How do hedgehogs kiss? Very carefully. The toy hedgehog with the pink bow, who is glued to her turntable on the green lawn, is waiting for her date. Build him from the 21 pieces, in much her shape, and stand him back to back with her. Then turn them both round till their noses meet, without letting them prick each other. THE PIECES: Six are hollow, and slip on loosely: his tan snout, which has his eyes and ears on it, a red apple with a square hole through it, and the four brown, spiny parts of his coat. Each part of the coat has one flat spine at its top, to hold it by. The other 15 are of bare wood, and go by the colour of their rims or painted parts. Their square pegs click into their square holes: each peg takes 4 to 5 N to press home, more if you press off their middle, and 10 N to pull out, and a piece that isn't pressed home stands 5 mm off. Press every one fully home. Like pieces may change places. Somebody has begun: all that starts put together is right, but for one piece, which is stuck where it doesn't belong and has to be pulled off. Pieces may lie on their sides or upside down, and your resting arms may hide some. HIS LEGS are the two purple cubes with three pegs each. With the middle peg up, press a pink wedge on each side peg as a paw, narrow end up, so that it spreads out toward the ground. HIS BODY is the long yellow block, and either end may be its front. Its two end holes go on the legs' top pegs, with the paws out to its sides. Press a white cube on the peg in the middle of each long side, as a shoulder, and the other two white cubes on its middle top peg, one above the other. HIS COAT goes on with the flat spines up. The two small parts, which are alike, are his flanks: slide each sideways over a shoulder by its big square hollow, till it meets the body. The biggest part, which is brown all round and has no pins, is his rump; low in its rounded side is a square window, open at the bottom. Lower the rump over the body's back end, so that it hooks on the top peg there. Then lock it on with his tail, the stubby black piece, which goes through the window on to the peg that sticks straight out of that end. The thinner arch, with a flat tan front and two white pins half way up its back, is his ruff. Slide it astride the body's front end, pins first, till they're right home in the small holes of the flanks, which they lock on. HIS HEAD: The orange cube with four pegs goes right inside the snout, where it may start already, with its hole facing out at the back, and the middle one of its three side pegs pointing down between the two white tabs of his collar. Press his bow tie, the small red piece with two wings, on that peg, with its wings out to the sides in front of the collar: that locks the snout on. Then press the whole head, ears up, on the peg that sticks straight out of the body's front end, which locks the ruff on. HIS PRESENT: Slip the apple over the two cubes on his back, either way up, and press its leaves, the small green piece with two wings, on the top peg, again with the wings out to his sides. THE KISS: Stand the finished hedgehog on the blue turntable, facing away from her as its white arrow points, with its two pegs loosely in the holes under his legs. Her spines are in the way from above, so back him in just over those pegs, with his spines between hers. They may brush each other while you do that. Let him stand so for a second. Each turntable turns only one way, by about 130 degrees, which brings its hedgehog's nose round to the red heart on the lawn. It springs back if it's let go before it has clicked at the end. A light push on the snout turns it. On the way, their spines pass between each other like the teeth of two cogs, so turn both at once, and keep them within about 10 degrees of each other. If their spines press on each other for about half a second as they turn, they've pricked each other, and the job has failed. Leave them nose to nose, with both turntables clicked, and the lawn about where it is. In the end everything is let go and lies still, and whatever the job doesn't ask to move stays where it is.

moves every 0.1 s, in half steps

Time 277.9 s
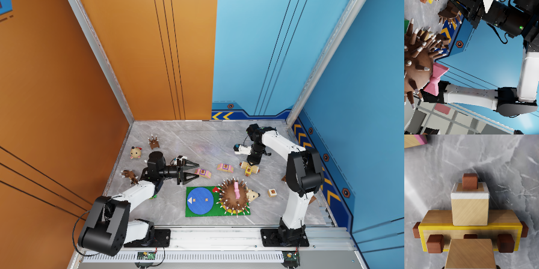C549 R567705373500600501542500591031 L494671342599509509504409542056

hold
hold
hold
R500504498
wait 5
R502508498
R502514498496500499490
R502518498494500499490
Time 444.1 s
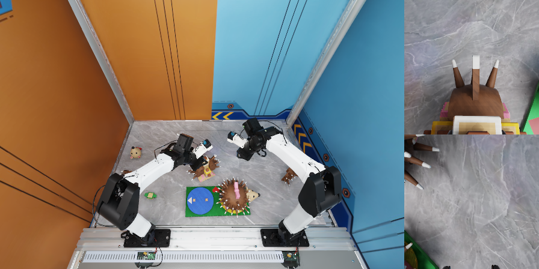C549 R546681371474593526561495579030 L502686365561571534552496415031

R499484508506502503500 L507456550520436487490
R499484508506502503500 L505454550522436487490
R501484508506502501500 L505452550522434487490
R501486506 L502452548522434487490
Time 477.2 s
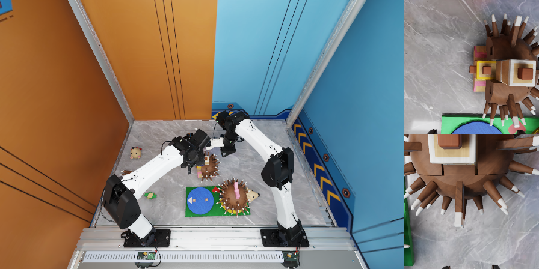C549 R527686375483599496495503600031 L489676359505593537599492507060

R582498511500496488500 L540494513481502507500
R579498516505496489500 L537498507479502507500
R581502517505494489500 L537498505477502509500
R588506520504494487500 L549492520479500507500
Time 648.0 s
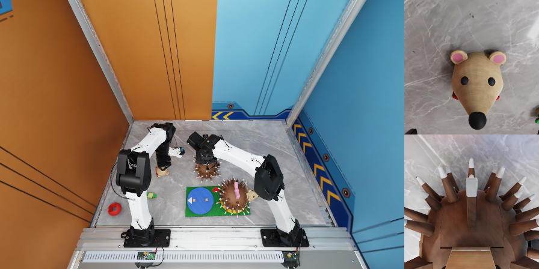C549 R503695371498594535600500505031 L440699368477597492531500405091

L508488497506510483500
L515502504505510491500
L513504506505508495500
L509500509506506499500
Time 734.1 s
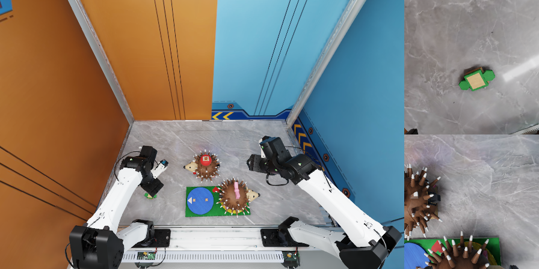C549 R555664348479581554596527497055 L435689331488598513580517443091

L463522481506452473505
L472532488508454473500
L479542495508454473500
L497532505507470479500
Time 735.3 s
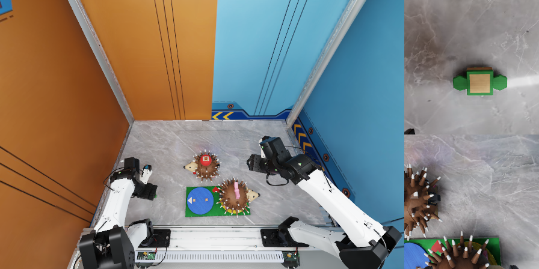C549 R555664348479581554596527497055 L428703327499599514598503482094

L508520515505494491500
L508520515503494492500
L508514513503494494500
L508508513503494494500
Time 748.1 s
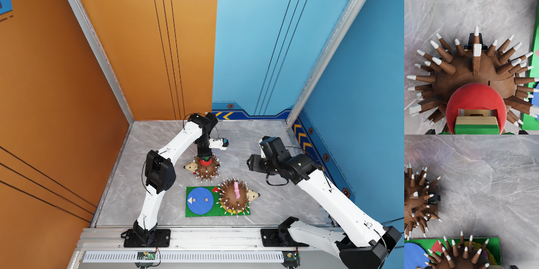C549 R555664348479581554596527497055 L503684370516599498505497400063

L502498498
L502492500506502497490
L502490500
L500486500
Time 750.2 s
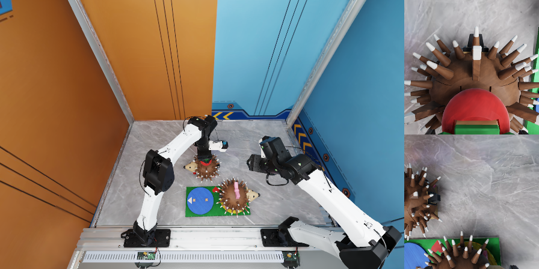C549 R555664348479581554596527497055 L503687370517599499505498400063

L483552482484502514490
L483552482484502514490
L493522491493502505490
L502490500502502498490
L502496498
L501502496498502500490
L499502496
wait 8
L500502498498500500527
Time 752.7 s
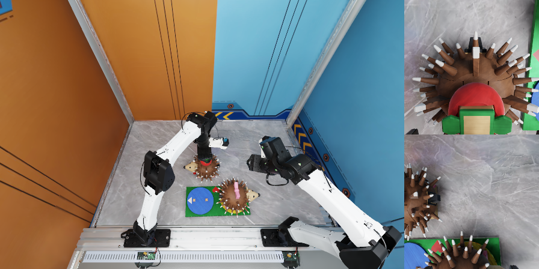C549 R555664348479581554596527497055 L504680370519598500503500400089

L473474498499498504494
L475504497497498505494
L479526495495498505500
L484520500
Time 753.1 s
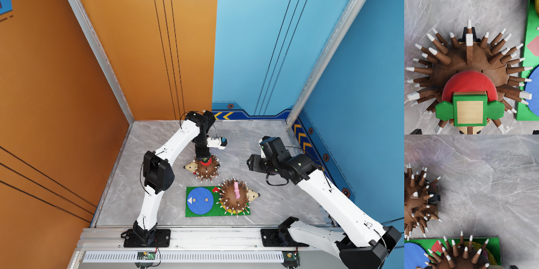C549 R555664348479581554596527497055 L501681368516599496504495400083

L489508508506498499500
L491500511510498497500
L494492513511498494500
L496480513513498494500
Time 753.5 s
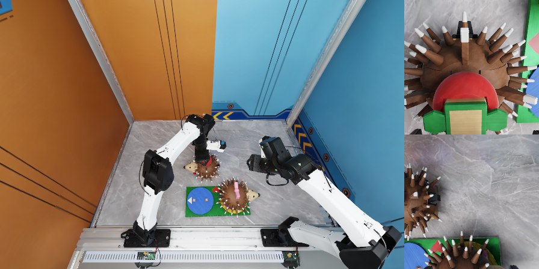C549 R555664348479581554596527497055 L500685368515599494504494400083

L496474515513498494500
L496474513511498494500
L493476511510498497500
L493478509510498497500
L493478509510498497500
L493478509510498497500
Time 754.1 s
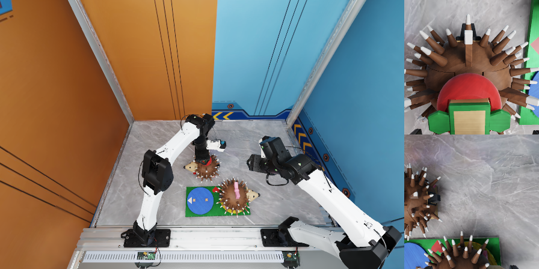C549 R555664348479581554596527497055 L500685368516599496503495400083

L493476509510498497500
L493476509508498497500
L493480509508498497500
L493484507506498499500
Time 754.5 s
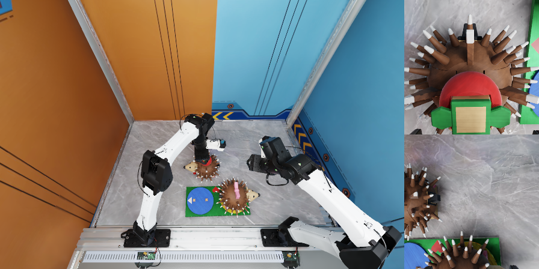C549 R555664348479581554596527497055 L500684369517599497504496400083

L495484507506498499500
L495484507506498499500
L495484507506498499500
L495484507506498499500
L495484507506498499500
L495484507506498499500
L495486507
L497490506
L499496504
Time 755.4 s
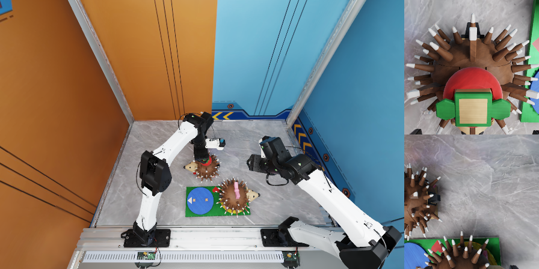C549 R555664348479581554596527497055 L499682369517599499504498400083

hold
hold
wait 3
L506522503
L510538503
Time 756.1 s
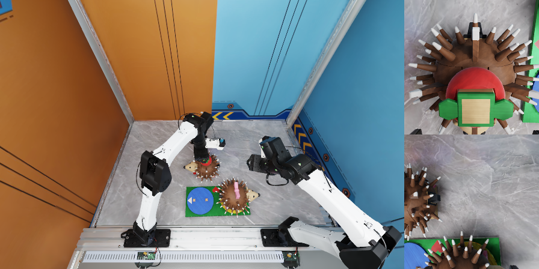C549 R555664348479581554596527497055 L499683369517599500504499400083

L512552500
L512552498
L514542500
L514534500
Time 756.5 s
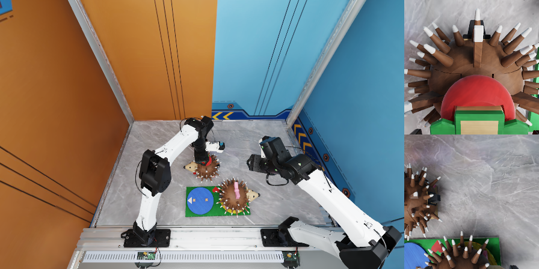C549 R555664348479581554596527497055 L500689370517599500505499400083

L512528498
L512528496
L511528492
L511528492
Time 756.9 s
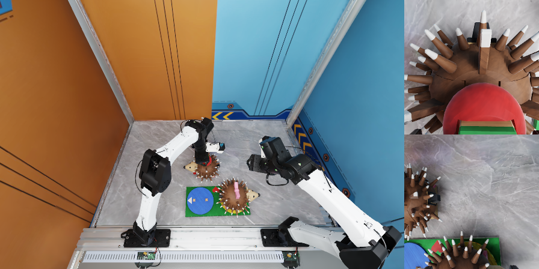C549 R555664348479581554596527497055 L500692371517599501505500400083

L511530490
L511522490
L509516491
L507512491
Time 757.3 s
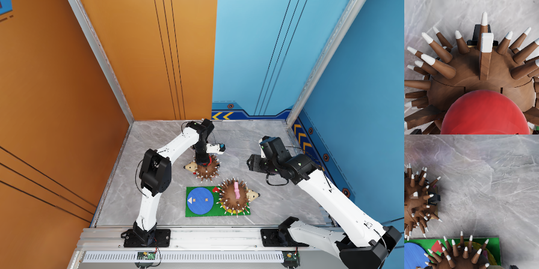C549 R555664348479581554596527497055 L501694371518598501505500400083

L507512491
L507512489
L505512489
L505512489
L505512489
L505512489
L505514489
L505514489
L505514489
L504514487
L504514487
L505510489
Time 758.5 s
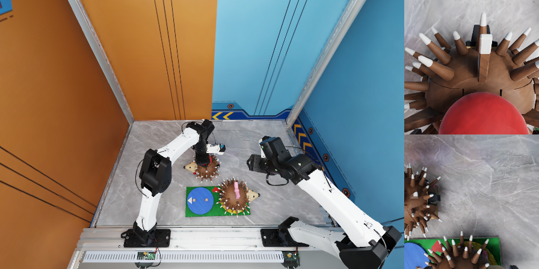C549 R555664348479581554596527497055 L501694371517598501505500400083

L505508491
L503508492
L503508494
L505508493
L503508492
L503508494
L503508494
L503508494
L503508492
L503508494
L503508494
L503508494
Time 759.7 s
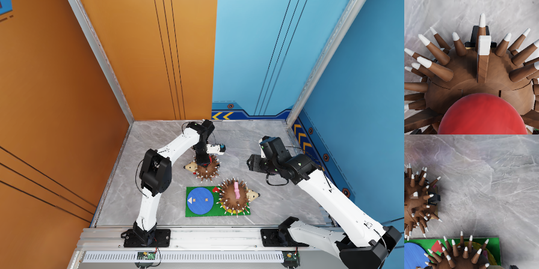C549 R555664348479581554596527497055 L501694370517598501505500400083

L503508494
L503508494
L501508494
L499506496
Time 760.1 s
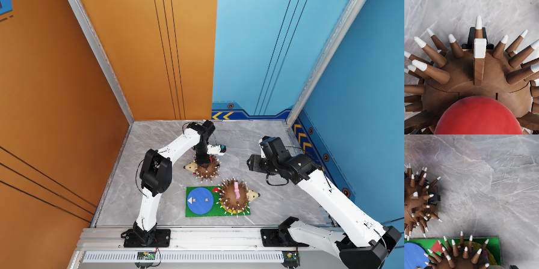C549 R555664348479581554596527497055 L502695370517599500505500400083

L500504498
hold
hold
hold
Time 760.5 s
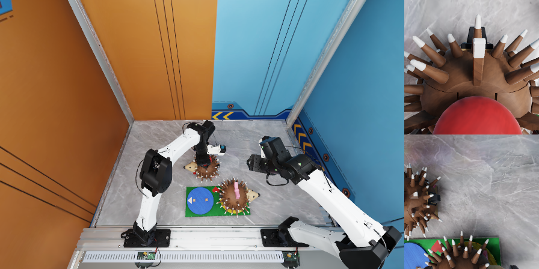C549 R555664348479581554596527497055 L502695370517599500505499400083

hold
L500504500
L500506500
L500506500
L500506500
L500504500
L500504498
L500504498
L500504500
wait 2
L500502500500502500460
L500502500500502500460
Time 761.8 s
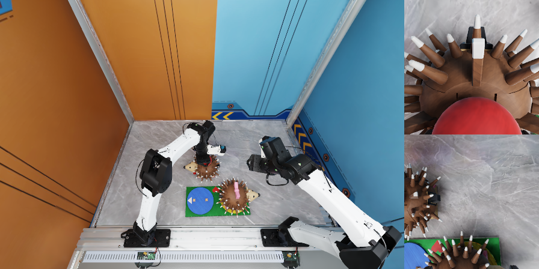C549 R555664348479581554596527497055 L502695369517599500505499400064

L500502500500502500460
L500502500500502500460
L500502500500502500460
L500502500500502500460
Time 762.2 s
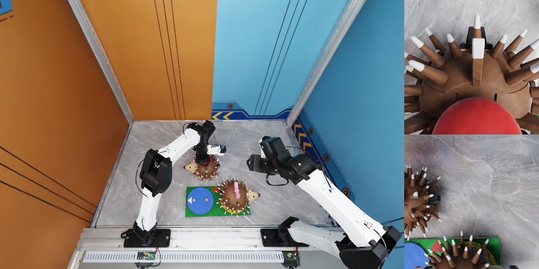C549 R555664348479581554596527497055 L502695369517599500505499400062

L500476500
L500450498500500500490
L500412498
L502382502
L502384500
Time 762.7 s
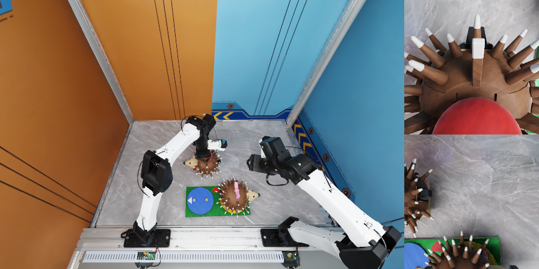C549 R555664348479581554596527497055 L502683371518598503505502400062

L495404491
L489450481491500505490
L487484480487500506490
L489500481489500506490
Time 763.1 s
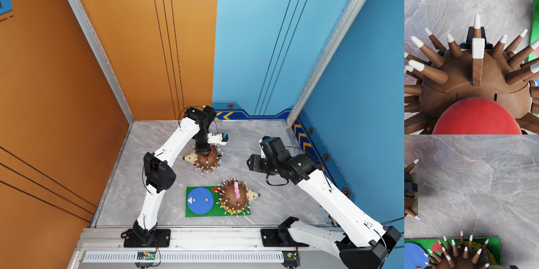C549 R555664348479581554596527497055 L502674370517598501505500400062

L494498489492500503490
L502492498
L504488501
L505488503
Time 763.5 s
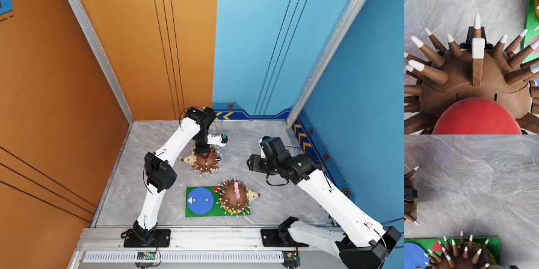C549 R555664348479581554596527497055 L501675369515599499505498400062

L505488503
L505490503
L505490503
L505490503
L505490503
L505490503
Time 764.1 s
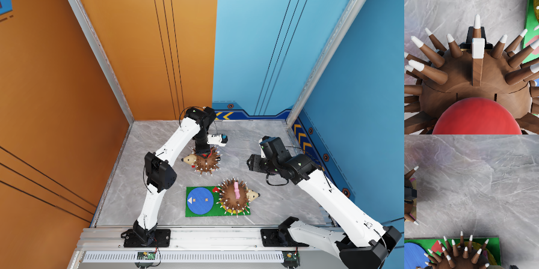C549 R555664348479581554596527497055 L501675369515599499505498400062

R480514505488496504500 L489494477
R463526507477490509500 L473500451
R459526508477488509500 L470496445
R454522504476486513500 L470468442509500493490
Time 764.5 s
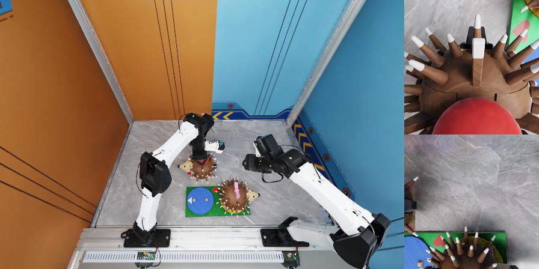C549 R551669350476586544596528497055 L496680362511599492505492400062

R454516502476486515500 L474456445516502488490
R454514504476486515500 L472464439515502488490
R452520502472484516500 L467470432511500490490
R450524501470484516500 L464478430509500491490
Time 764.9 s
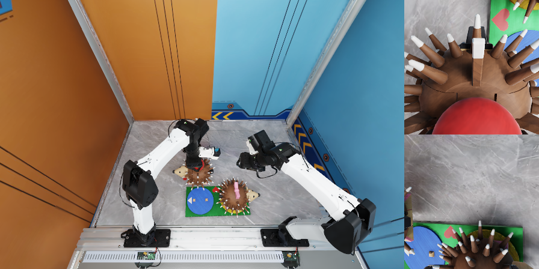C549 R545673351470589533595533498055 L491677352514599496504495400062

R452520500472484516500 L469482436509500491490
R449522499472482516500 L467482432509498491490
R449522499470482516500 L466482430509498491490
R451518499472482516500 L469486432509498491490
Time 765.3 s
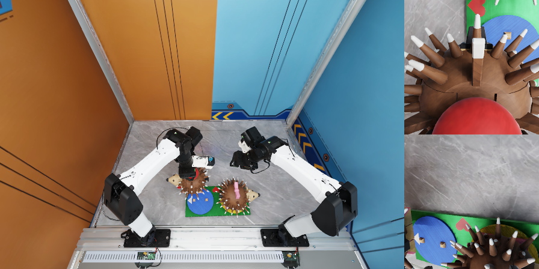C549 R537678353462591516592539499055 L484676339515599498503497400062

R451520499470484516500 L466490430507498491490
R451522495468482516500 L466496430507498491490
R453520496470484516500 L467500434505498491490
R447526495464482519500 L477518449505498493490
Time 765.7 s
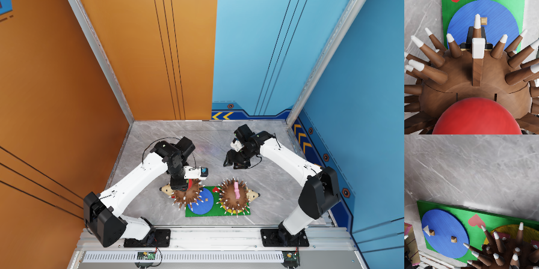C549 R530683354456590500590544499055 L478676328517599499502499400062

R443528494460480520500 L485536464505496493490
R435532495457478522500 L496534482503496494490
R432534493453476523500 L504518497505496493490
R434532487453476523500 L511498509507496491490
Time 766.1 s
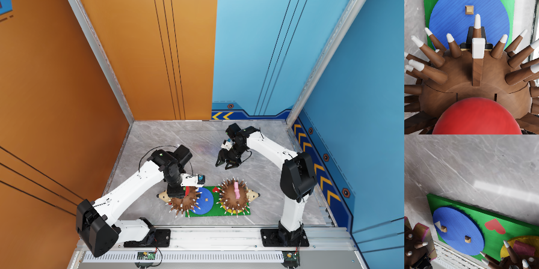C549 R520690358450584480586551499055 L475681323516599499502498400062

R439526480454478520500 L512494511509496491490
R450518474458482518500 L507496505505498493490
R459510469462484515500 L504496501505498493490
R466504470465486513500 L504496499503498494490
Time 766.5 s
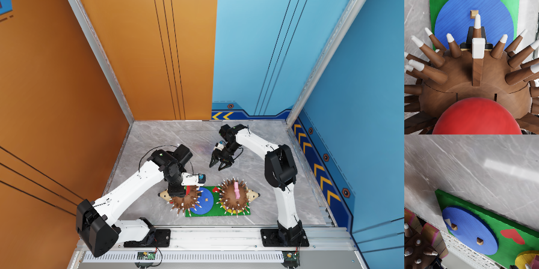C549 R513696359447577464583556497055 L476681324517598500502500400062

R472502472469488512500 L504496499503498494490
R476502473471490510500 L504496499503498494490
R480502472473492508500 L504496499503498494490
R480502474475492507500 L504496499503498494490
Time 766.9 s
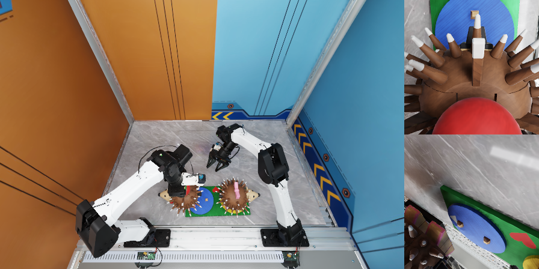C549 R509698359446572456581558496055 L476681324518598501502500400062

R485500476479494507500 L504496499503498495490
R491494479483496506500 L504498499
R498488484489498506500
R498488486489498506500
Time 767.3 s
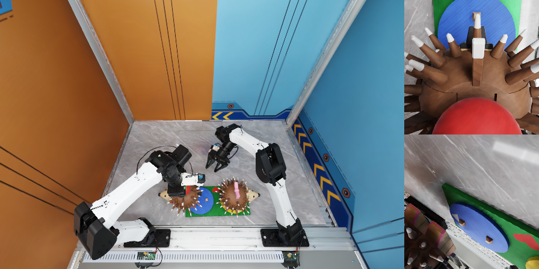C549 R508698358446570453580559496055 L476680324519598502503501400062

R498488486489500506500
R496490486488500504500
R498490484488500504500
R498490484488500504500
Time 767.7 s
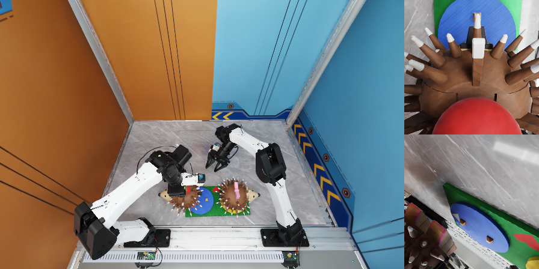C549 R508698358446570453580560496055 L476680324519598502503502400062

R498490484488500504500
R498490484488500504500
R498492484488500504500
R498492486490498503500
R499496490492498501500
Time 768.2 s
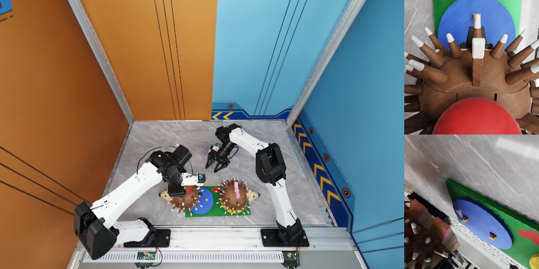C549 R508697357445568451579561494055 L476680324519598502503501400062

R499498492
R499500494
R499504494
R499504496
